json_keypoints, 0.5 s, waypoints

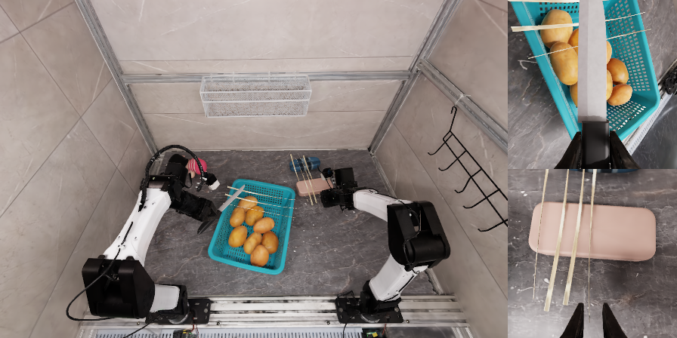R 408 -244 63, 54 14 -83, 25 -97 0, 18. L 250 193 205, 11 -59 -80, -52 -72 46, 24. Camera -133 54 883, 65 1 -76, 0 -100 -1
{"right": {"points": [343.5, -260.4, 162.9, 403.3, -225.1, 63.2, 412.7, -262.1, 63.1]}, "left": {"points": [236.7, 264.1, 300.7, 238.6, 177.3, 215.0, 261.4, 208.5, 194.9]}}

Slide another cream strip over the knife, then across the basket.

{"right": {"points": [346.5, -257.1, 133.7, 405.9, -221.5, 33.8, 415.4, -258.8, 33.6]}, "left": {"points": [236.7, 264.1, 300.7, 244.9, 185.7, 209.6, 255.4, 200.1, 200.4]}}
